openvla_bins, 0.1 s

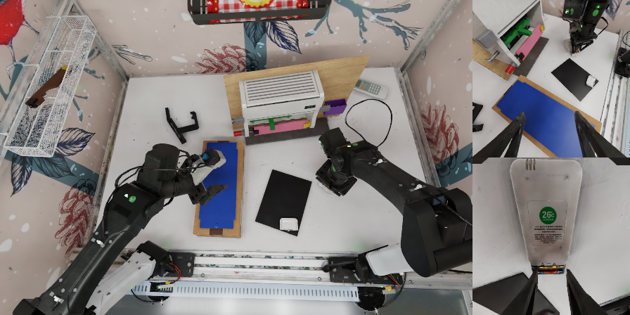R 304 90 835, 10 39 91, 71 61 -34, 40. L -52 50 696, 72 -11 68, 48 79 -38, 71. Camera 853, -8 -39 -92

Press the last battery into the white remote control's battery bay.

126 125 120 129 129 128 207 128 128 128 128 128 128 196
